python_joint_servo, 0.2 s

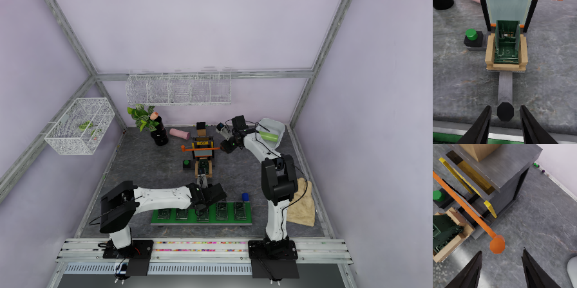R joints 16 114 93 -36 -18 -26, 469 -114 140, 41 45 -79, 74 -67 0, 50. L joints -68 106 70 -37 -42 -66, 251 -6 86, 70 6 -71, 9 -100 0, 41. Camera -128 -87 884, 63 2 -77, 1 -100 -2
right.servo_j([0.278, 1.989, 1.619, -0.628, -0.322, -0.460])
right.gripper.move(0.050)
left.servo_j([-1.191, 1.844, 1.219, -0.646, -0.737, -1.160])
left.gripper.move(0.041)

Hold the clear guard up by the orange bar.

right.servo_j([0.298, 2.043, 1.625, -0.559, -0.337, -0.445])
right.gripper.move(0.042)
left.servo_j([-1.181, 1.860, 1.217, -0.625, -0.745, -1.119])
left.gripper.move(0.040)
